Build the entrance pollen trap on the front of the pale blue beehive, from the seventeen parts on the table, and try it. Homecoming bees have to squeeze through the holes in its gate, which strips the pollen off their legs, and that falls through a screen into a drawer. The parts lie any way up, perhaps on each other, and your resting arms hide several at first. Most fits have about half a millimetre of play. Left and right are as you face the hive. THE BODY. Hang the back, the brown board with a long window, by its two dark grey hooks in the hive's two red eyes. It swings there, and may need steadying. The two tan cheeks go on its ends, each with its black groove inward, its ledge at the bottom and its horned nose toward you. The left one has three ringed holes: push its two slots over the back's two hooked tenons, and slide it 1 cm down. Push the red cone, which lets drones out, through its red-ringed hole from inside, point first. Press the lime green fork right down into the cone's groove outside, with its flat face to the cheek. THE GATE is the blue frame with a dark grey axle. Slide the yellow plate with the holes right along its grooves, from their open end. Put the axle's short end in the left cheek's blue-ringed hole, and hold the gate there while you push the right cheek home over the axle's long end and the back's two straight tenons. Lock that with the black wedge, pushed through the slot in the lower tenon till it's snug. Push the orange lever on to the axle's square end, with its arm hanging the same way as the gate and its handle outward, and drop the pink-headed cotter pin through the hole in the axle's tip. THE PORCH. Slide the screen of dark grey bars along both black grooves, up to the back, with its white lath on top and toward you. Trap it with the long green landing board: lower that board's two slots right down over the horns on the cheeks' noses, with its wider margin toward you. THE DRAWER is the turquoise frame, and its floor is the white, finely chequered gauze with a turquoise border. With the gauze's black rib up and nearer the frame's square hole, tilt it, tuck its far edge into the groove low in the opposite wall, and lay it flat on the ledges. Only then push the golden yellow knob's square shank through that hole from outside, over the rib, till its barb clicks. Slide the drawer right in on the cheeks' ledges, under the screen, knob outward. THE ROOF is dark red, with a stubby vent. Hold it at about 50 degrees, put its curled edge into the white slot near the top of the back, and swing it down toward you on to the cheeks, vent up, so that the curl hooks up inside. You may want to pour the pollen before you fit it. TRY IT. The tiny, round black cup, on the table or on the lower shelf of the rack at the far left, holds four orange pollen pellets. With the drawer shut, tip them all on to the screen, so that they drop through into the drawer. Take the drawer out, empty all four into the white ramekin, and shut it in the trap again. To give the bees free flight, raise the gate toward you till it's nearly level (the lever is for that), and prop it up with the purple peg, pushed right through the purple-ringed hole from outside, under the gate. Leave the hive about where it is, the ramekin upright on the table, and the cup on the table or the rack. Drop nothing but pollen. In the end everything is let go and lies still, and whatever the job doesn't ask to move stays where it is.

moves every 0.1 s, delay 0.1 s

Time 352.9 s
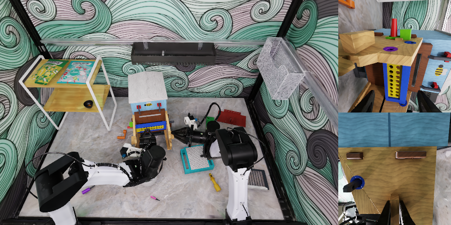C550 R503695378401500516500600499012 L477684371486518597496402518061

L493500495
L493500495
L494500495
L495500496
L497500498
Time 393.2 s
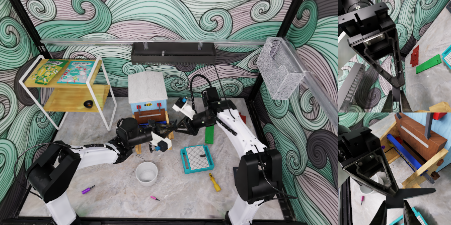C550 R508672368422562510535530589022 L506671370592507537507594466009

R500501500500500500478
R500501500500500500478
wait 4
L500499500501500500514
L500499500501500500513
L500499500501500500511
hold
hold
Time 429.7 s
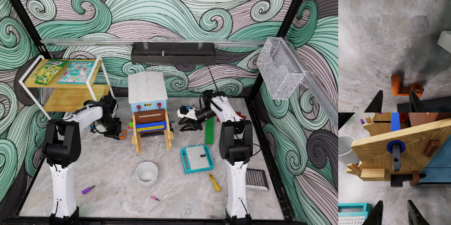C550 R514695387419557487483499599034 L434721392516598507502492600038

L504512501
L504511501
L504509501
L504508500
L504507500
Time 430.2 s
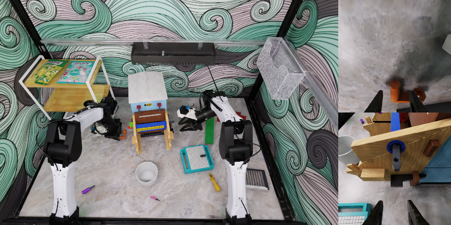C550 R514695387419557487483499599034 L434723392517598508501492600038

L504506499
L504506499
L504506499
L503505499
L502503500
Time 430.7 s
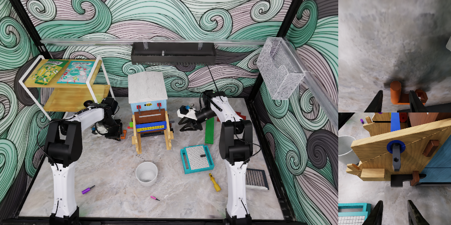C550 R514695387419557487483499599034 L435725392517598507502492600038

hold
hold
hold
L499500500500500501462
L499500500500500501462
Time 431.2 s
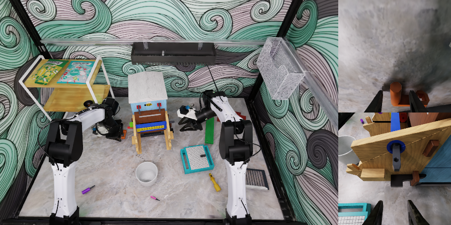C550 R514695387419557487483499599034 L435725392517598508502492600018

L499500500500500501483
L499500500500500500488
L500500500499500500488
L500500500499500500488
hold
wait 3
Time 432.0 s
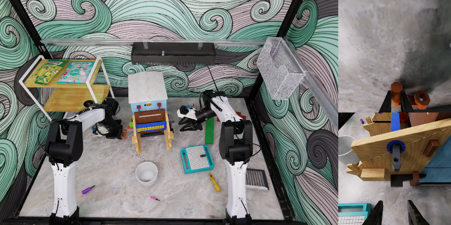C550 R514695387419557487483499599034 L435725392517598507503492600013

hold
hold
L500495500
L499490500
L500480500
L500471501
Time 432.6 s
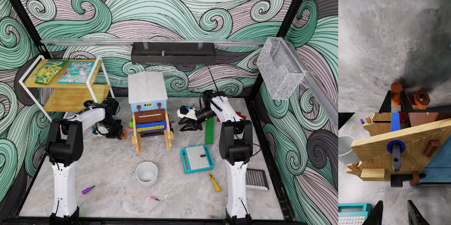C550 R514695387419557487483499599034 L435724391516599505503494600013

L500469502
L499470501
L499476499
L499480499
L500482501504500500490
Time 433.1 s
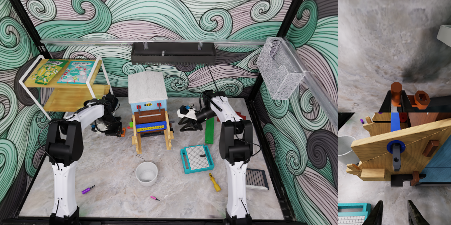C550 R514695387419557487483499599034 L435720391516599504503496600013

L500482503505500499490
L500482504505500499490
L500482504505500499490
L500483503504500499490
L500488502503500500490
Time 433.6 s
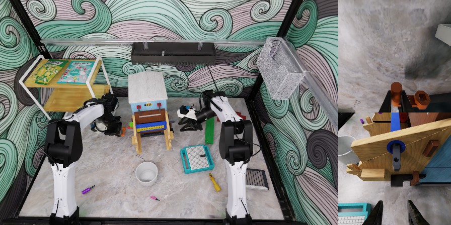C550 R514695387419557487483499599034 L435716392516598506502493600013

L500495500
hold
L499502500
L500502500
L500502500
L500502500
L500502500
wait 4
R500493497499502500508 L499500495499499499490
R501486495498504500508 L499498491
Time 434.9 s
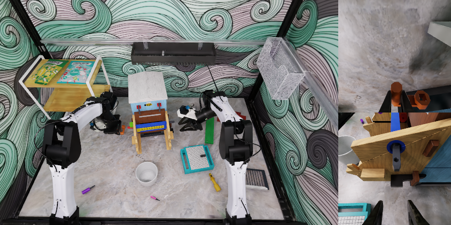C550 R514695387419557487484500599037 L435715392516598507502492600013

R501474489497507500500 L498496481499497497490
R501463486498510500500 L498491475500496496490
R501458482497512501500 L498486472501495495490
R501458481496514501500 L499484474502494493490
R499465481493514501500 L499483471502495493490
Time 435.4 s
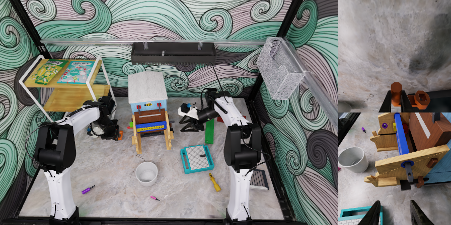C550 R514682379418557493494503600042 L434713381517598505499495600013

R498470482491515502500 L498482467501496492490
R497482490492511502500 L499485477501497494490
R496487493490510502500 L500477481502501495490
R493489495488509502500 L500472482503505496490
R491490491486510501500 L500467474502508496490
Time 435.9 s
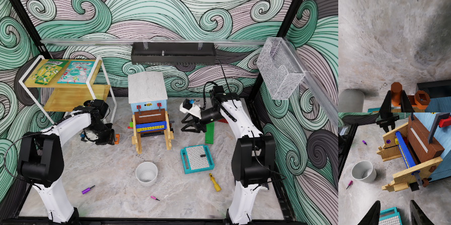C550 R515674373417556500509514599042 L433705372522597508497492600013

R489486488486510501500 L499463469501511496490
R488483487486510502500 L498463467501513497490
R489484488486510502500 L498466466500514497490
R489484486483511502500 L503469472502517497490
R488484484480512502500 L508471478505520496490
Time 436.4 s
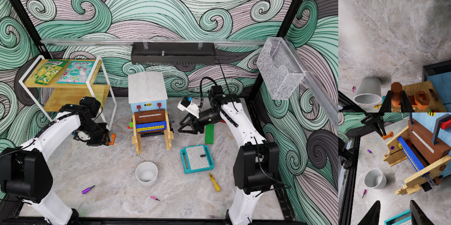C550 R511668367416555499520532593042 L432691361524597508510489599013

R487482481478513502500 L516476489508523495490
R487481479477514502500 L522480498510525494490
R488481478476514502500 L525483503511526494490
R489482479476514502500 L527484505512527493490
R489486481477513501500 L527484506513527493490
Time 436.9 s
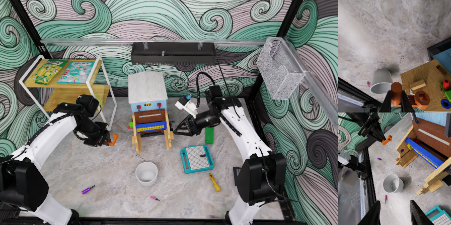C550 R507660358415553498533555577042 L438684359531595510535479591013

R489489483479512501500 L527483507514526493490
R488496490485509501500 L527483508515526493490
R487502496491506501500 L528482509516526493490
R488504502496504501500 L528481509517526493490
R489504506 L529479509517526492490
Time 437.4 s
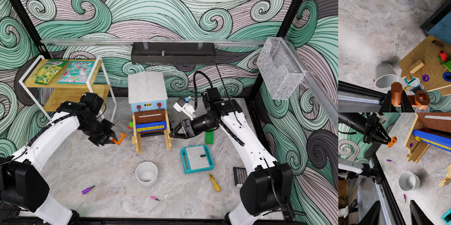C550 R503659351415552496540569560042 L446680359538592511558467575013

R493501508 L529479509518526492490
R495499508504501500500 L529478509519526492490
R496499507504500500500 L530478508519526492490
R497499507504500500500 L530476507520526492490
R497499507505500500500 L530475507520526492490
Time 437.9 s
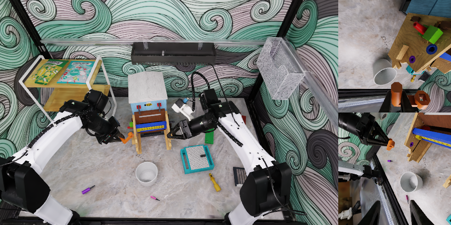C550 R502659351415552496540571558042 L454675359547588513573454550013

R497499507505500500500 L530475506520526491490
R497499506504500500500 L530474506521526491490
R498500505 L530475505521526491490
R500501504 L530474504521525491490
R500501503 L530473504522525491490
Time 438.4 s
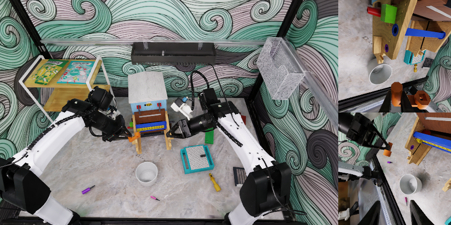C550 R501659353414551497539569561042 L464669358556582513580443517013

R501501502 L529472503522525491490
R501501502 L529472503522525490490
L530473503523525490490
L531474504523525489490
L532481508523525488490
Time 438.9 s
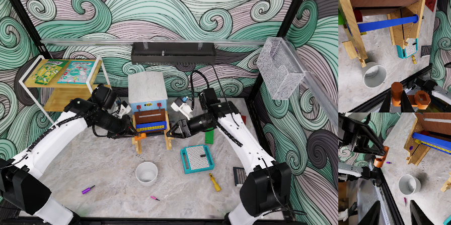C550 R501659353415552498540568561042 L471664356563576511577438485013

L533486513524525486490
L534494517524525485490
L534501518523525485490
L533506516521524485490
R500502500 L530504514521523485490
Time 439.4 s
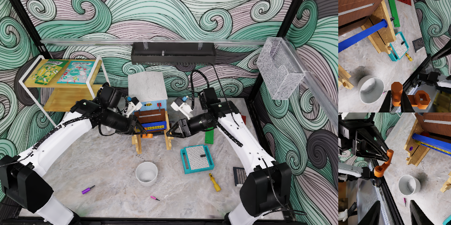C550 R501659353415552498540568561042 L479665360573568509564436458013

R500502499 L526499512519519486490
L524497510518517487490
L522497508516516488490
L520498507515515489490
L519500506514514490490
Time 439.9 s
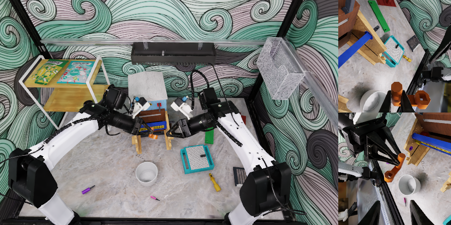C550 R501659353415552498540568561042 L484667362580560506551438440013

L515499505511511491490
L515499504511511491490
L516499504512512490490
L514499504511511491490
L513499503509509492490
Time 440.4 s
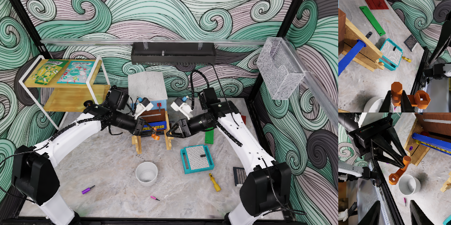C550 R501659353415552498540568561042 L487668363583556504543441431013

L510497503507507493490
L509496502506506493490
L509496502505505494490
L509497502505505494490
L507497502504504495490
